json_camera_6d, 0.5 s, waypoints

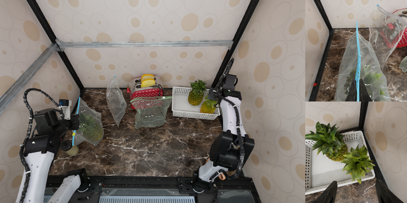R 384 -37 820, 24 -3 97, 95 23 -23, 63. L -398 77 711, 0 -29 96, 100 2 1, 5. Camera 878, -1 -64 -77
{"right": {"position": [0.384, -0.037, 0.820], "rotation": [0.218, -0.972, -0.087, 0.946, 0.232, -0.225], "gripper": 0.063}, "left": {"position": [-0.398, 0.077, 0.711], "rotation": [0.022, -0.958, -0.286, 1.000, 0.021, 0.007], "gripper": 0.005}}

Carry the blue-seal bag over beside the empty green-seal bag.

{"right": {"position": [0.376, -0.036, 0.808], "rotation": [0.184, -0.979, -0.088, 0.960, 0.198, -0.196], "gripper": 0.063}, "left": {"position": [-0.329, 0.109, 0.694], "rotation": [0.265, -0.913, -0.311, 0.878, 0.362, -0.315], "gripper": 0.000}}
